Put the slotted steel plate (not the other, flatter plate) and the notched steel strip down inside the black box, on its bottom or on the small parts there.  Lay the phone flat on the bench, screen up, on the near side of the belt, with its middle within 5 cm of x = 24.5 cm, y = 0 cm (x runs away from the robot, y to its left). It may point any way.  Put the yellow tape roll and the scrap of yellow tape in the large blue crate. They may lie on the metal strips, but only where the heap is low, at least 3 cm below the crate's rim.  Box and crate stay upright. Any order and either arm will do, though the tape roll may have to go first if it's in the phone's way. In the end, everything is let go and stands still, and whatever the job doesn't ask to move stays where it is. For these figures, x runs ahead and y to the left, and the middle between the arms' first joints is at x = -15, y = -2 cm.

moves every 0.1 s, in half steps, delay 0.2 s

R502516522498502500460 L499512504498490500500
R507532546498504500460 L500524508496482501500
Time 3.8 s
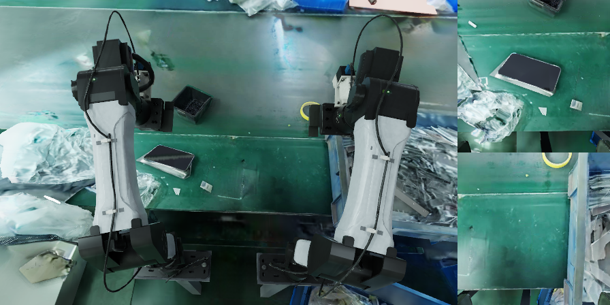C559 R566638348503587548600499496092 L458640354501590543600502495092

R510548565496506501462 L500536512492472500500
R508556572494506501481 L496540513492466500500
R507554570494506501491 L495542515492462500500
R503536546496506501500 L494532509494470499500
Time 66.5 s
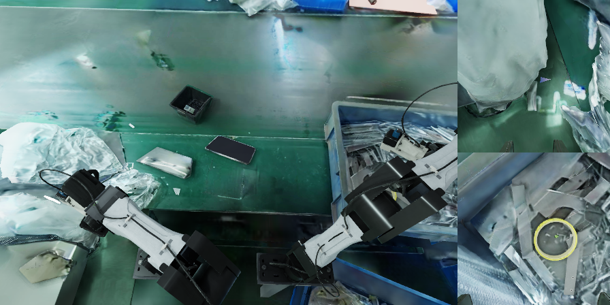C559 R617665329488597521568493573092 L415693310453587515535502594030

L504534501500506500500
L505530503
L507530503
L505528503
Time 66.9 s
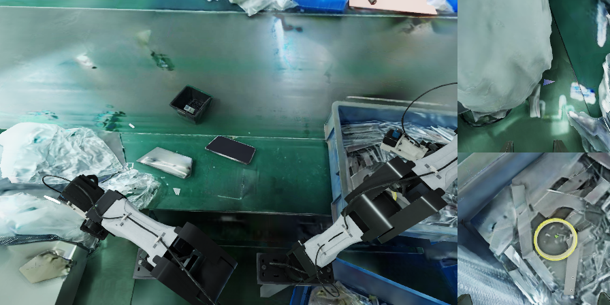C559 R617665329488597521568493573092 L414697309454587515536503593030

L505528503
L506524501
L508518500
L508514500
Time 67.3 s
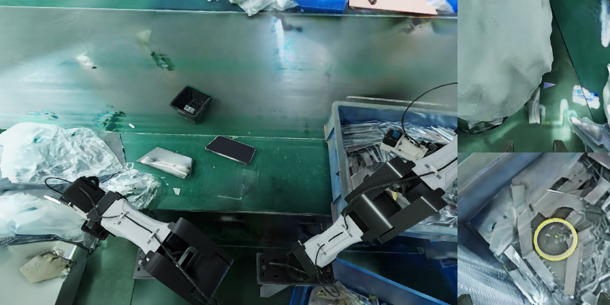C559 R617665329488597521568493573092 L413700310454588515536503593030

L508510500
L508510500
L508510500
L508510500
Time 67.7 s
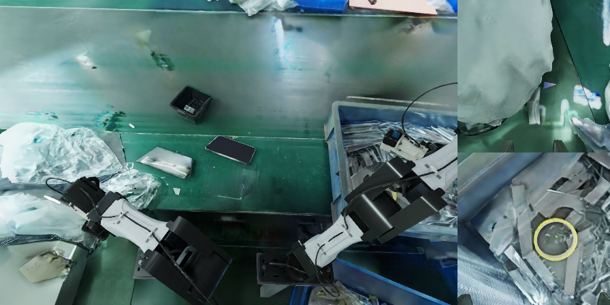C559 R617665329488597521568493573092 L413701310454588515536503593030

L510510500
L508510500
L506506501
L504504501
L504504501
L504504501
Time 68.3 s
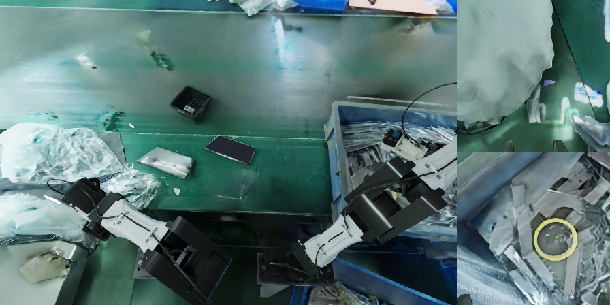C559 R617665329488597521568493573092 L414702310455588515537503593030

L504504501
L504504501
L504502501
hold
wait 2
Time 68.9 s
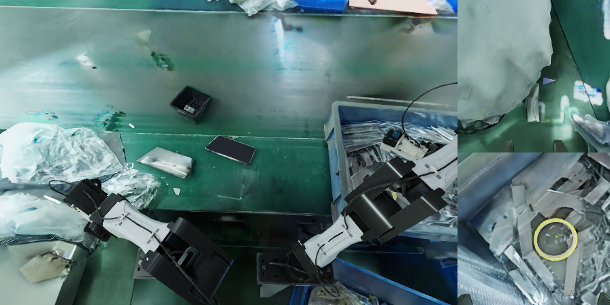C559 R617665329488597521568493573092 L414702310455588516537503593030

hold
L500506502
L498512502
L498514500
L500518500499498496500
L500520500
